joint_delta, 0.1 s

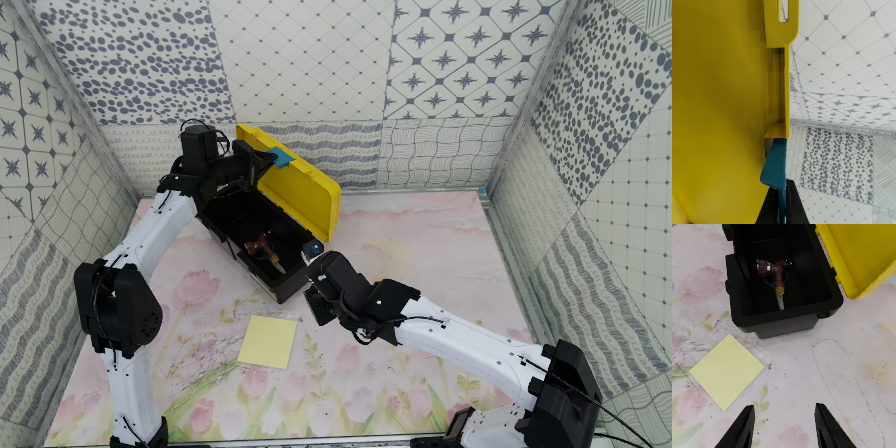R joints 51 80 66 -34 15 14, 277 -27 212, 60 35 -72, 52 -86 1, 43. L joints -13 120 115 -15 32 -77, 576 85 311, 64 -70 -30, 20 -23 95, 5. Camera -103 -47 893, 63 -2 -78, -3 -100 0

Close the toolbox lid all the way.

R499500502501496497501 L500500500500500500495
